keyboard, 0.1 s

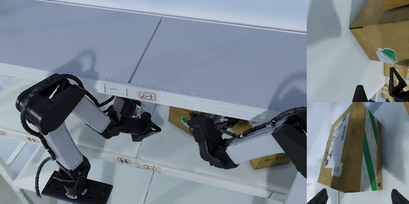R 174 731 614, 7 44 90, 57 72 -39, 86. L 17 770 629, 78 55 30, 58 -82 1, 0. Camera 828, 0 71 71, 100 0 0

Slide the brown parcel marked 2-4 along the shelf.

R> d1 f1 w3 e1 x1 L> w3
